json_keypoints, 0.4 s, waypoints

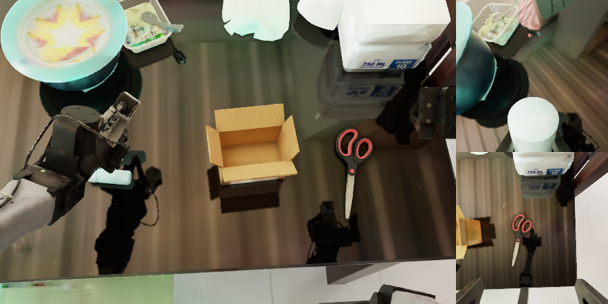R 273 -359 301, 45 -1 -89, -4 -100 0, 91. L 379 166 85, 74 -22 -64, -53 -78 -34, 31. Camera -4 -4 858, 38 -5 -92, -6 -100 4
{"right": {"points": [219.0, -357.6, 408.6, 274.9, -303.7, 301.6, 270.9, -414.7, 301.2]}, "left": {"points": [290.9, 192.6, 161.4, 366.0, 146.4, 76.1, 393.0, 186.0, 93.6]}}

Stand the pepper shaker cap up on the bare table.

{"right": {"points": [218.9, -357.6, 408.6, 274.9, -303.3, 301.6, 270.8, -415.2, 301.2]}, "left": {"points": [300.9, 150.3, 158.0, 407.1, 112.2, 111.4, 417.0, 154.4, 120.6]}}
